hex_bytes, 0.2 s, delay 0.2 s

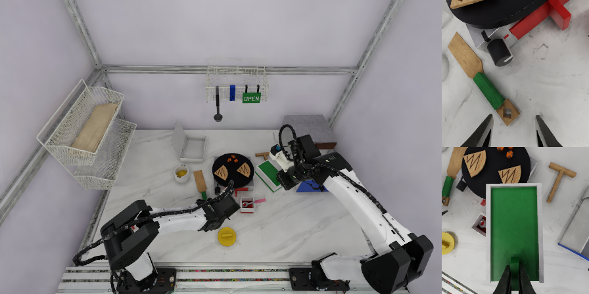R 228 667 415, -23 90 38, 84 -2 54, 9. L -18 838 381, -2 79 61, 81 37 -46, 42. Camera 890, 1 76 65, 100 -1 0

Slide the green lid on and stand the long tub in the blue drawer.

7D09707C779B80A8B4FC38D08E281A99C71E76E8AB
